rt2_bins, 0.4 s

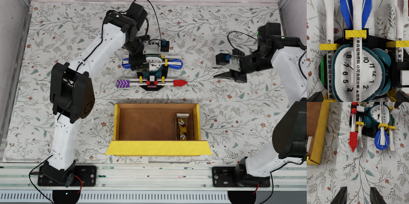R 344 -212 145, 10 70 -71, 99 1 15, 32. L 421 28 77, 0 -40 -92, -100 2 0, 84. Camera -6 11 867, 31 -1 -95, 1 -100 1

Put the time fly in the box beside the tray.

0 128 128 128 128 128 128 167 128 124 120 128 128 128 20
